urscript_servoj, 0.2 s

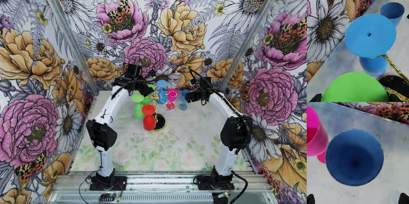R joints 5 111 99 -40 -8 -12, 509 -229 192, 61 21 -77, 33 -94 0, 92. L joints -20 115 127 -55 18 32, 479 74 316, 56 -53 -64, -79 -56 -23, 74. Camera -128 50 878, 65 0 -76, 0 -100 0
servoj([0.0960, 1.9334, 1.7310, -0.6969, -0.1467, -0.2015]) # right
rq_move(3) # right
servoj([-0.3453, 2.0040, 2.2230, -0.9650, 0.3158, 0.5662]) # left
rq_move(54) # left

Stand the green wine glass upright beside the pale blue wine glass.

servoj([0.0965, 1.9327, 1.7300, -0.6945, -0.1495, -0.2039]) # right
rq_move(0) # right
servoj([-0.3619, 1.9750, 2.2221, -0.9217, 0.3170, 0.5626]) # left
rq_move(165) # left
